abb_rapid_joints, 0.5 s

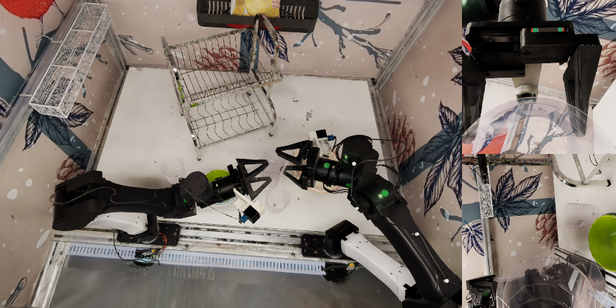R joints 33 39 46 -29 -36 75, 158 -92 300, 32 90 -30, -9 -28 -96, 90. L joints -73 67 23 54 -6 80, 129 -47 281, 39 -90 17, -11 -23 -97, 79. Camera -176 32 951, 47 2 -88, 7 -100 1
T_ROB_R: MoveAbsJ [32.5,38.9,46.3,-28.9,-35.8,75.2], vmax, fine, tool0;
T_ROB_R: g_MoveTo 89.9;
T_ROB_L: MoveAbsJ [-73.2,66.5,23.4,53.8,-6.2,80.2], vmax, fine, tool0;
T_ROB_L: g_MoveTo 79.1;

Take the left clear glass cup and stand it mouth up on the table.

T_ROB_R: MoveAbsJ [20.2,35.5,49.7,-42.1,-48.2,67.8], vmax, fine, tool0;
T_ROB_R: g_MoveTo 90.1;
T_ROB_L: MoveAbsJ [-72.5,60.4,20.3,53.1,-11.2,75.6], vmax, fine, tool0;
T_ROB_L: g_MoveTo 38.0;
